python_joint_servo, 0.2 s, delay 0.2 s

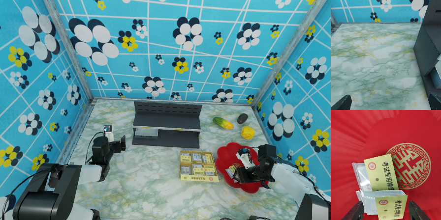R joints -16 77 38 -42 -14 -24, 231 -329 32, 21 18 -96, 18 -97 -15, 54. L joints -1 89 22 43 -2 -2, 388 304 82, 92 2 -40, 3 -100 1, 93. Camera -51 45 797, 67 0 -74, 3 -100 3
right.servo_j([-0.273, 1.345, 0.668, -0.730, -0.239, -0.423])
right.gripper.move(0.054)
left.servo_j([-0.024, 1.550, 0.385, 0.755, -0.039, -0.033])
left.gripper.move(0.093)

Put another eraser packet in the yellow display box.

right.servo_j([-0.268, 1.356, 0.673, -0.733, -0.238, -0.428])
right.gripper.move(0.043)
